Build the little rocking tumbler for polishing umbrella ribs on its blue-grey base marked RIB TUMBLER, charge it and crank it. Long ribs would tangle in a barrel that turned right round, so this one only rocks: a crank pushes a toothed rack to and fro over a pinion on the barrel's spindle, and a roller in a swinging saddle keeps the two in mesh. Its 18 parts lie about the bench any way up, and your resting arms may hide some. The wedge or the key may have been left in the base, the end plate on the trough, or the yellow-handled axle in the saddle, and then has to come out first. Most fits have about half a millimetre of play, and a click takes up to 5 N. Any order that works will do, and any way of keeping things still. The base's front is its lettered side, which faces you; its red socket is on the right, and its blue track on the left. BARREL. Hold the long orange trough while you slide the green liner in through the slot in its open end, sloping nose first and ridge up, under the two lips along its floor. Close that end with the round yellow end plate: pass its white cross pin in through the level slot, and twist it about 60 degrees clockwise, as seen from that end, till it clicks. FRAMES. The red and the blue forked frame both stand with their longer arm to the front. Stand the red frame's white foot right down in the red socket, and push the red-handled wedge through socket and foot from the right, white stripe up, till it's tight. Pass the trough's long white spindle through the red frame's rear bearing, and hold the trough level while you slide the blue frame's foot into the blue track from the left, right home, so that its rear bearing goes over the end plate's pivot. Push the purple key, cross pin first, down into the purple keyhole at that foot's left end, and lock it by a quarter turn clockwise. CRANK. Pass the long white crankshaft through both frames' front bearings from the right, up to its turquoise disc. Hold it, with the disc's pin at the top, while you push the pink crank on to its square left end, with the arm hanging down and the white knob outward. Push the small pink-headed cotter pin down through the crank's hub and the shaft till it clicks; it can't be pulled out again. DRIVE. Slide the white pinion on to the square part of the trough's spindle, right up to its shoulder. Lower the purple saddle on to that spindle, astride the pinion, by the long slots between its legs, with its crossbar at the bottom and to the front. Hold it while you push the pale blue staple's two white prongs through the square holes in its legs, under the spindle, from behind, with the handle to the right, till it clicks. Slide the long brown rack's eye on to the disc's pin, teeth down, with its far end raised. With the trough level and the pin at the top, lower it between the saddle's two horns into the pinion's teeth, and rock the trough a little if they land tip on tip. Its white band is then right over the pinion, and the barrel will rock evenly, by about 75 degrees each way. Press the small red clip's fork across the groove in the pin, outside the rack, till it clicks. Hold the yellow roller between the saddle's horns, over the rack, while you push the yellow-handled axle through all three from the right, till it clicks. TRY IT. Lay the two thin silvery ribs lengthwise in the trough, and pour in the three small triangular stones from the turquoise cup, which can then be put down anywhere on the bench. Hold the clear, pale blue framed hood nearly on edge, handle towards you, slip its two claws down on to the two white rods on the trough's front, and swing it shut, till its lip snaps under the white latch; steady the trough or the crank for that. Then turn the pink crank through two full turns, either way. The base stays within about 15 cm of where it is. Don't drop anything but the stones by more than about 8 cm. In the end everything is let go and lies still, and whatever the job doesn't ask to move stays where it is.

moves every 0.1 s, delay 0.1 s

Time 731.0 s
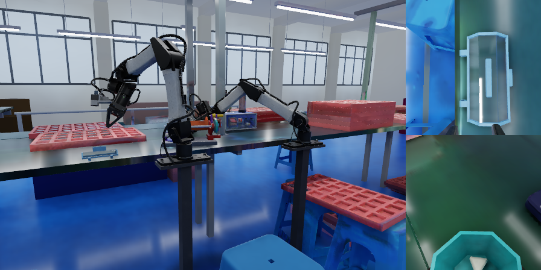C510 R467568627418556509511500599056 L400538514458584466459516590025

R502434496495503497500
R501416493494506498500
R497418496497506502500
R495427497500505505500
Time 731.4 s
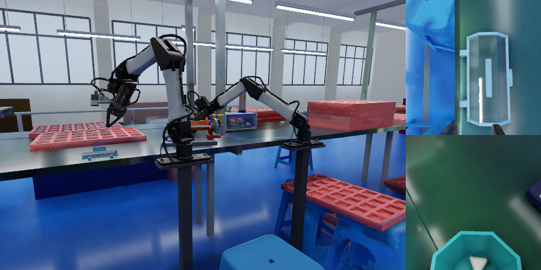C510 R469561625423564506514507599056 L400538514458584466459516590025

R496423494498506504500
R501422486494511501500
R500426489495510502500
R502418481494513502500
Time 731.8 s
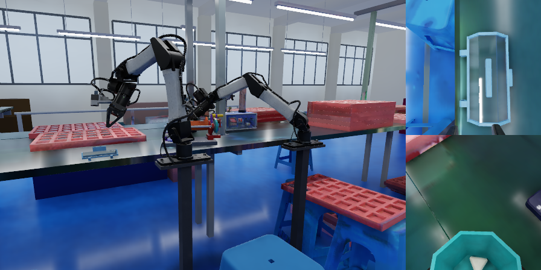C510 R468552621426567506519512597056 L400538514458584466459516590025

R501429487497510504500
R505435482494514502500
R508439475492517501500
R511445468490520499500
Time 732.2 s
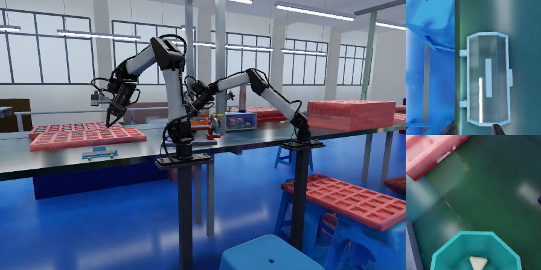C510 R469544614430571506528519594056 L400538514458584466459516590025

R512447462489521499500
R516451461490523498500
R521458464490525497500
R520467479493521497500
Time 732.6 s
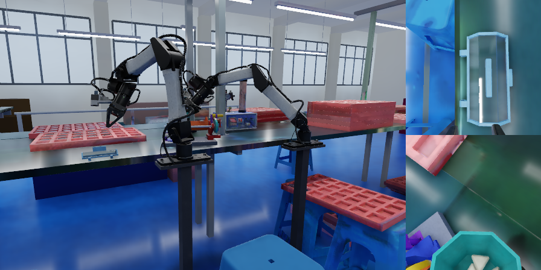C510 R471537599435576508543527586056 L400538514458584466459516590025

R524472480493522496500
R526475478494523496500
R524472483496520497500
R525466478497520498500
